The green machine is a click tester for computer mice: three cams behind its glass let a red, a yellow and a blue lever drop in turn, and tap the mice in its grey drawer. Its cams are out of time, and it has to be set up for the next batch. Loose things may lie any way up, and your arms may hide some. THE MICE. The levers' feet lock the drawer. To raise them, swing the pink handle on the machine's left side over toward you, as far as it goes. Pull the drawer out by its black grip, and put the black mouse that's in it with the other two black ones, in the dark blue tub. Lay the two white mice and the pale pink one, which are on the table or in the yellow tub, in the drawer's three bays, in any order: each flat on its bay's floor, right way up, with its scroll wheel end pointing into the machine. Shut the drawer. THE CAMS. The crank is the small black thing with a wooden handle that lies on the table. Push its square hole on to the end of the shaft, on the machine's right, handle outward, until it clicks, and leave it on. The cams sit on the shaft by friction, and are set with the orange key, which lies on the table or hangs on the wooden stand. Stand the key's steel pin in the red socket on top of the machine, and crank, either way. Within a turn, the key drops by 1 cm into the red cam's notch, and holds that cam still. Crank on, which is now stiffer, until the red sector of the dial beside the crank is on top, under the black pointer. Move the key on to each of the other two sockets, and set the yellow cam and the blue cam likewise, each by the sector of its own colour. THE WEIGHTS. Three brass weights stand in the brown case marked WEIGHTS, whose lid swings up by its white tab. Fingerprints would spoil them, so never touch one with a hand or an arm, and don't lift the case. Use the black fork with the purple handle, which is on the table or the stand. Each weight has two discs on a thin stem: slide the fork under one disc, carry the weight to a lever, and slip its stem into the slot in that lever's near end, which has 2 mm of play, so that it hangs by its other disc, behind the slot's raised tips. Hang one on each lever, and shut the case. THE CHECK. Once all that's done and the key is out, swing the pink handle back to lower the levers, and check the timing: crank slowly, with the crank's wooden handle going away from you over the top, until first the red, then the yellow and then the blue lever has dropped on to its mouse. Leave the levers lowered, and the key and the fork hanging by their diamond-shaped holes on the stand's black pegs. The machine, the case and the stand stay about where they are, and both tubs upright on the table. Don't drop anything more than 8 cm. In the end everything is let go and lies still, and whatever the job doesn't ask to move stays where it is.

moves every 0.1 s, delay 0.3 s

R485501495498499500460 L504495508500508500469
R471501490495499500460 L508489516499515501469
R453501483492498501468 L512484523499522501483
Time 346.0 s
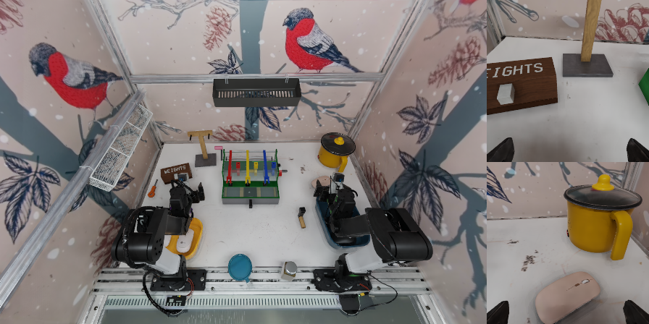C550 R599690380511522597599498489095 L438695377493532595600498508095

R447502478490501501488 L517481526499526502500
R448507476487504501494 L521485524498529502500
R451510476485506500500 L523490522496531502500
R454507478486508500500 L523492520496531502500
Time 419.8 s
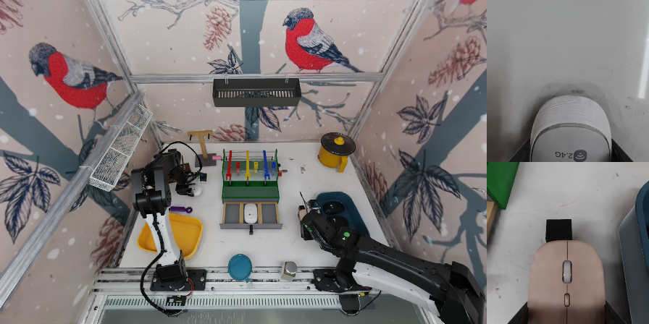C550 R568702336494574568599498511055 L437713380530595503507501400060

R497494504503500502490 L501499497
R497494504503500502490 L501499497
R496494503503499502490 L501499497
R497493504503499502490 L501500497
R497494504503499502490 L501500497
R497494503503500502490 L500500497
R496481496503499501490 L500500497498500499520
R495469490503499502490 L501499497498500499520
R482456496501501501490 L500500497498500500513
R470449508500504502490 L500500498
R456463520495508500490 L500485499
R448482525492509499490 L500470499
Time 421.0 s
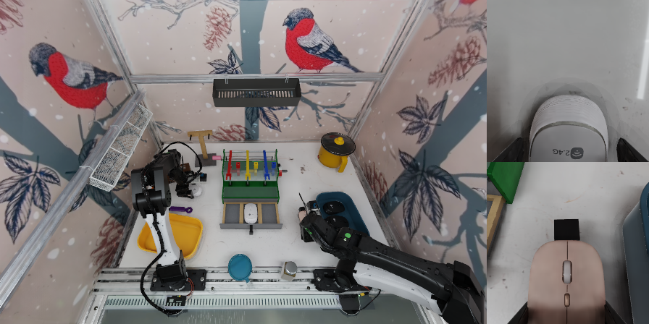C550 R564695334490574567599500514055 L437713379531595503507500400079

R442490527490509501490 L499456500500492500500
R438491528490508503490 L499447500500485501500
R439490526491507506490 L500456497500470500500
R444495524491506505490 L499467499500459501500
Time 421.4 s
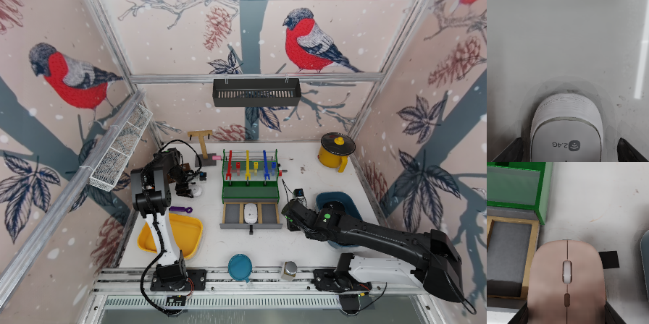C550 R550692341500581559600495508055 L437708380531595502508499400079

R466509515493504503490 L499480500500450500500
R484519509496502502490 L498489503500446500500
R497514502 L496491507501444501500
R498505502 L494489511503443503500
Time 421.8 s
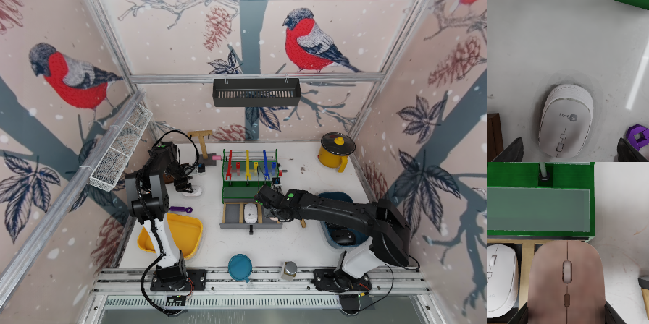C550 R530693349500586551600499502055 L437699378529595510537498407079

R497499503 L494487513504443504500
R497497503 L494487513504442505500
R498497502 L492488513504442505500
R499497502 L491488512504441505500
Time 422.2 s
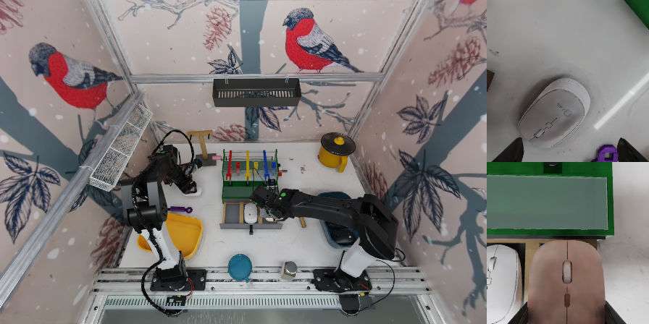C550 R530697349501587549600499501055 L438699376522596519578494438079

R499497502 L489488511505441505500
R499498502 L489487510505440505500
R499497502 L489486509506440505500
R499497502 L488485508506440505500
